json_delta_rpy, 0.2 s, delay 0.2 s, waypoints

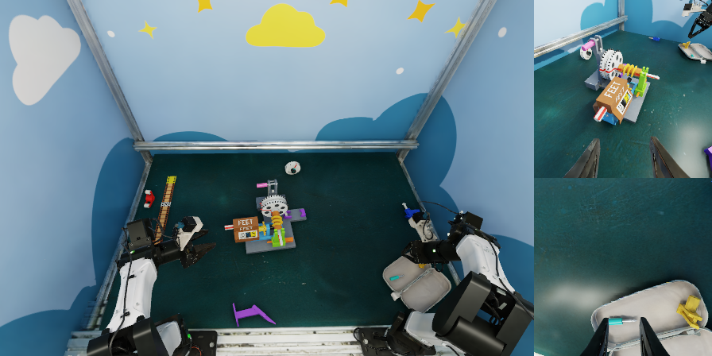R 229 -391 101, 34 23 -91, 10 -97 -20, 30. L 251 234 172, 49 -79 -36, -85 -53 2, 47. Camera -112 78 906, 63 -3 -78, -2 -100 2

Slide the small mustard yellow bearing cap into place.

{"right": {"position": {"x": -16.2, "y": -59.7, "z": -5.0}, "rotation": {"roll": -6.8, "pitch": 15.9, "yaw": -11.6}, "grip": 0.34}, "left": {"position": {"x": 4.0, "y": 1.9, "z": 12.0}, "rotation": {"roll": -2.9, "pitch": -3.7, "yaw": -3.8}, "grip": 0.50}}
